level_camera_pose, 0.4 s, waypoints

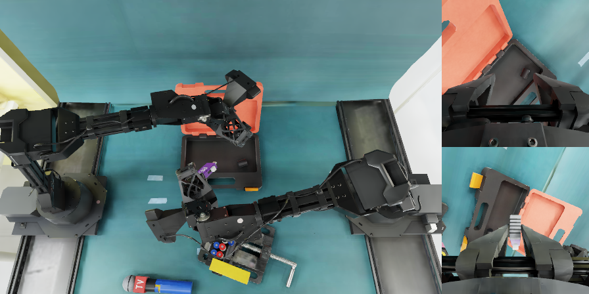R -75 681 221, -20 72 67, -38 -68 62, 16. L 30 675 375, 37 89 28, 68 -5 -73, 61. Camera 873, -2 91 42, 100 2 0
R481670305480572567462432562016 L507669344537589528568495427061

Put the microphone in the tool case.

R480660288454567558498434575000 L507675331568569524535498406062
